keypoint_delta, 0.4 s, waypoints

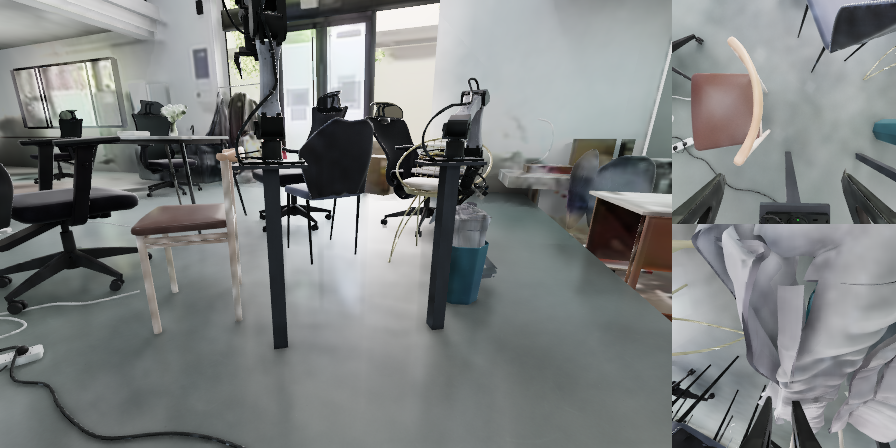R 591 308 1489, -16 95 25, -2 25 -97, 14. L -297 -216 1260, -9 88 46, 98 -1 21, 92. Camera 745, 0 27 96, 100 0 0

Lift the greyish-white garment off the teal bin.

R512479509502504488502497514 L500500500
